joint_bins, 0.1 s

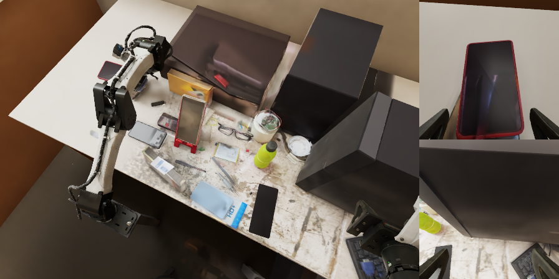R joints -18 51 64 -48 -14 -11, 273 -355 305, 83 -1 -56, 0 -100 1, 94. L joints 9 156 147 -78 -55 -86, 495 525 82, -9 81 -57, 99 11 0, 93. Camera 84 -32 794, 36 17 -92, 42 -91 0

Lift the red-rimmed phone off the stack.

128 128 128 128 128 128 255 128 127 125 131 128 128 255
